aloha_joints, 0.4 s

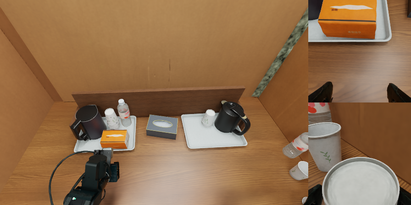R joints -101 125 40 62 -62 -20, 63 -663 56, 77 -61 -18, -62 -78 -3, 68. L joints -10 33 28 -41 -8 -7, 216 233 153, 71 1 -70, 1 -100 0, 54. Camera -43 31 820, 69 0 -73, -2 -100 -2
[-0.178, 0.575, 0.489, -0.707, -0.136, -0.129, 0.61, -1.767, 2.186, 0.691, 1.081, -1.079, -0.343, 0.77]

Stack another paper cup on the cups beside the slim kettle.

[-0.178, 0.575, 0.489, -0.707, -0.136, -0.129, 0.62, -1.770, 2.179, 0.704, 1.072, -1.056, -0.343, 0.57]
